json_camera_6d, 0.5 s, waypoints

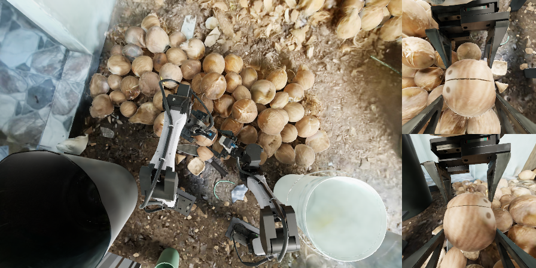R 55 22 821, -84 -48 25, 52 -85 13, 82. L 0 -14 794, 44 34 83, -54 84 -5, 84. Camera 1045, 0 -10 -100
{"right": {"position": [0.055, 0.022, 0.821], "rotation": [-0.149, -0.233, -0.961, 0.516, -0.847, 0.125], "gripper": 0.082}, "left": {"position": [0.000, -0.014, 0.794], "rotation": [0.715, 0.429, -0.552, -0.542, 0.839, -0.051], "gripper": 0.084}}

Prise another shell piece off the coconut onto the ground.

{"right": {"position": [0.054, 0.022, 0.814], "rotation": [-0.150, -0.207, -0.967, 0.508, -0.855, 0.104], "gripper": 0.069}, "left": {"position": [-0.004, -0.013, 0.796], "rotation": [0.727, 0.427, -0.537, -0.543, 0.837, -0.070], "gripper": 0.083}}
